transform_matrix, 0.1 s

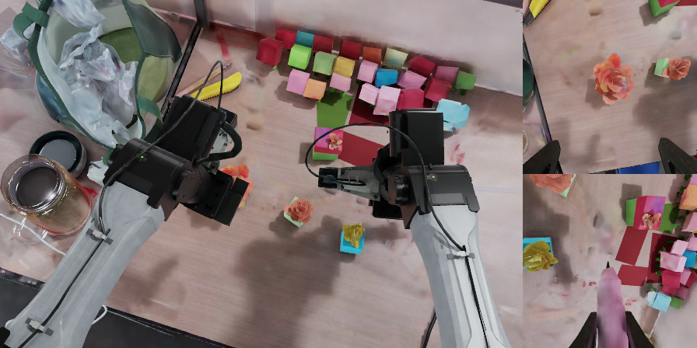R 433 -89 168, 36 9 -93, 91 19 38, 26. L 334 178 196, 30 -6 -95, -17 -99 1, 92. Camera 101 20 953, 34 10 -93, 29 -96 0
right matrix: -0.211 0.907 0.364 0.433 0.977 0.191 0.091 -0.089 0.013 0.375 -0.927 0.168; gripper: 0.026
left matrix: 0.939 -0.170 0.298 0.334 -0.158 -0.985 -0.062 0.178 0.305 0.011 -0.952 0.196; gripper: 0.092

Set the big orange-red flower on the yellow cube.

right matrix: -0.077 0.937 0.341 0.422 0.995 0.053 0.080 -0.103 0.057 0.346 -0.937 0.158; gripper: 0.000
left matrix: 0.919 -0.085 0.386 0.303 -0.078 -0.996 -0.032 0.203 0.387 -0.001 -0.922 0.219
